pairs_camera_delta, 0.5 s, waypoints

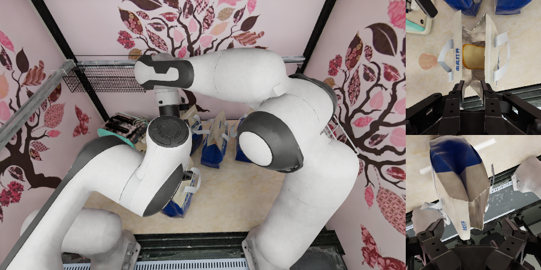R -112 41 698, 11 98 16, 92 -4 -39, 85. L -105 135 595, -15 44 89, 96 29 1, 24. Camera 881, -1 -65 -76

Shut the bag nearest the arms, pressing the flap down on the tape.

R: position x=+8 y=+35 z=+36 rotation rx=+0.1 ry=-0.1 rz=-0.1 grip=-1 | L: position x=-6 y=-1 z=+14 rotation rx=+0.0 ry=+0.0 rz=+0.2 grip=-1
